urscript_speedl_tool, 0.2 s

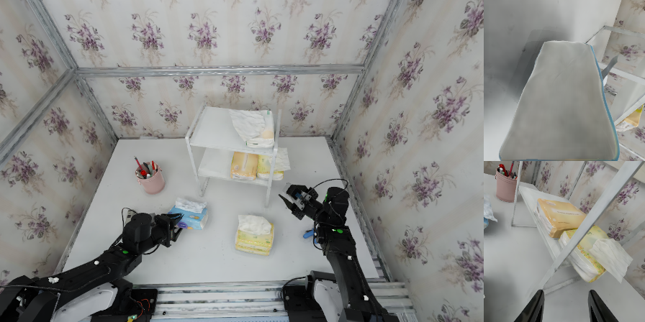R 155 668 424, -63 25 74, 60 -44 66, 44. L -219 793 375, 52 48 70, 7 -85 53, 39. Camera 870, 1 77 64, 100 -1 0

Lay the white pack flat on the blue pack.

speedl(in_tool([-0.078, 0.131, 0.018, 0.10, -0.01, 0.53]), a=5) # right
rq_move(164) # right
speedl(in_tool([0.020, -0.089, 0.021, 0.19, 0.05, -0.02]), a=5) # left
rq_move(163) # left
